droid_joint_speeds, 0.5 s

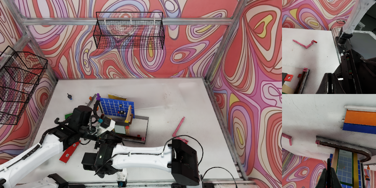R joints 83 110 92 -82 34 -95, 139 7 141, 53 -20 -82, 7 98 -20, 5. L joints -30 67 43 -19 62 31, 164 34 221, -13 -94 -31, -99 9 13, 6. Camera -120 -59 872, 64 -1 -77, -1 -100 0

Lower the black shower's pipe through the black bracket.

[0.01, 0.00, 0.00, 0.01, 0.00, -0.01, 0.76, -0.01, 0.00, -0.01, 0.01, -0.01, -0.01, 1.00]
